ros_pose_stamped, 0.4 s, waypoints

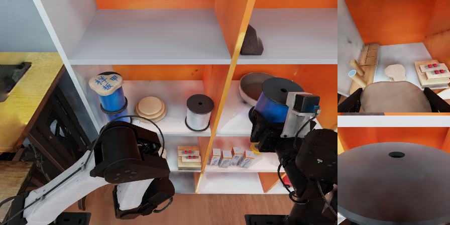R 217 -253 496, 99 0 -13, 0 -100 -1, 75. L 239 63 186, 92 -4 -38, -6 -100 -5, 88. Camera -93 -10 862, 65 2 -76, 1 -100 -1
right_pose: {position: {x: 0.2169, y: -0.2528, z: 0.4963}, orientation: {x: -0.753, y: 0.002, z: -0.658, w: 0.004}}
right_gripper: {position: 0.0751}
left_pose: {position: {x: 0.2392, y: 0.0633, z: 0.1861}, orientation: {x: -0.830, y: 0.040, z: -0.556, w: 0.006}}
left_gripper: {position: 0.0877}

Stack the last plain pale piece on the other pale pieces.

right_pose: {position: {x: 0.2169, y: -0.2529, z: 0.4961}, orientation: {x: -0.753, y: 0.002, z: -0.658, w: 0.003}}
right_gripper: {position: 0.0342}
left_pose: {position: {x: 0.2917, y: 0.0617, z: 0.0987}, orientation: {x: -0.828, y: 0.033, z: -0.560, w: -0.002}}
left_gripper: {position: 0.0463}
